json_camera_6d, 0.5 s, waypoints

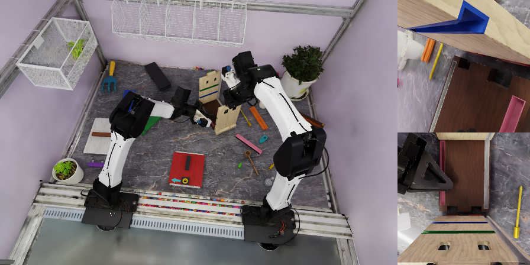R 130 -123 856, -19 16 97, 90 -38 24, 40. L 60 -80 1032, 90 18 41, -36 83 42, 0. Camera 888, 2 -50 -87
{"right": {"position": [0.130, -0.123, 0.856], "rotation": [-0.402, -0.912, 0.076, 0.896, -0.375, 0.238], "gripper": 0.040}, "left": {"position": [0.060, -0.080, 1.032], "rotation": [0.261, 0.520, -0.813, -0.360, 0.834, 0.418], "gripper": 0.000}}

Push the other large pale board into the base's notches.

{"right": {"position": [0.130, -0.123, 0.856], "rotation": [-0.403, -0.912, 0.075, 0.896, -0.376, 0.238], "gripper": 0.000}, "left": {"position": [0.060, -0.075, 1.041], "rotation": [0.265, 0.517, -0.814, -0.360, 0.836, 0.414], "gripper": 0.000}}
